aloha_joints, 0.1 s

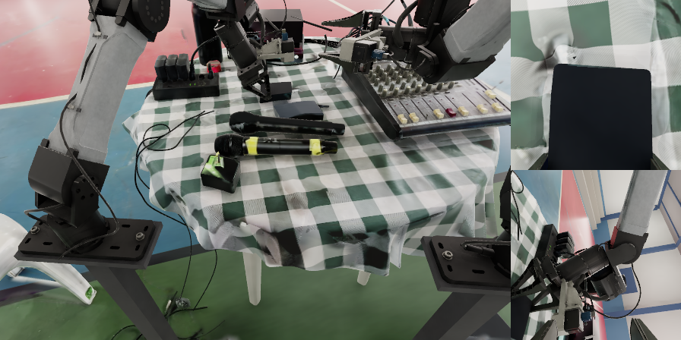R joints 15 102 40 61 -60 -80, 348 -63 193, 25 97 -1, 19 -4 98, 53. L joints -20 141 115 -52 24 59, 467 64 24, 6 -46 -89, -99 -14 1, 64. Camera -252 0 412, 72 11 -68, 10 -99 -5
[-0.355, 2.454, 2.015, -0.902, 0.420, 1.028, 0.70, 0.263, 1.784, 0.703, 1.061, -1.055, -1.396, 0.57]

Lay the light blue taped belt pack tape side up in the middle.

[-0.355, 2.454, 2.015, -0.902, 0.420, 1.028, 0.40, 0.263, 1.784, 0.703, 1.061, -1.055, -1.397, 0.58]
